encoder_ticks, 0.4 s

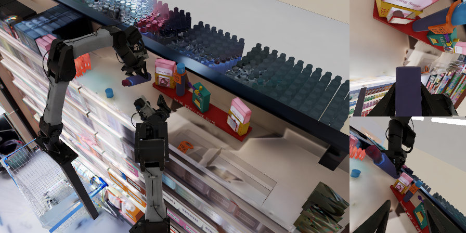R joints 43 115 43 78 0 -35, 369 47 204, 72 68 12, 51 -64 57, 67. L joints -3 120 111 -67 27 -27, 452 199 186, 19 -47 -86, 29 -81 50, 41. Camera -190 -532 1023, 50 42 -75, 64 -77 0
2538,3356,2542,2940,2044,1650,67,2009,3412,3313,1282,2354,1744,41

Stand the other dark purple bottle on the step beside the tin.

2550,3369,2556,2940,2047,1643,67,1950,3497,3372,1284,2459,1568,0
